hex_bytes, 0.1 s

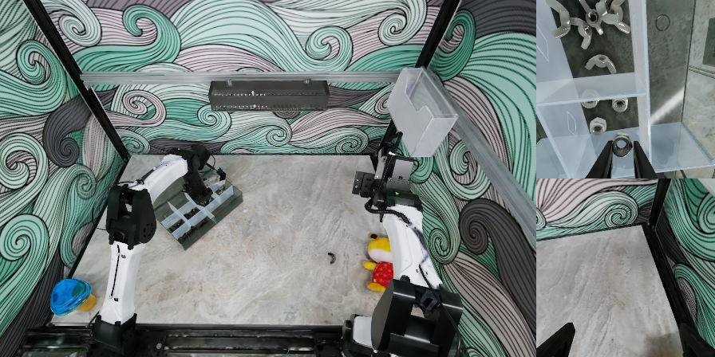R 320 621 506, 16 64 76, 98 0 -21, 92. L -248 812 570, 8 100 1, 67 -4 -74, 18. Camera 866, -1 76 64, 100 1 0

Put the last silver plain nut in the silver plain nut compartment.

8008008008008008000007FA7FB826800800800FFF
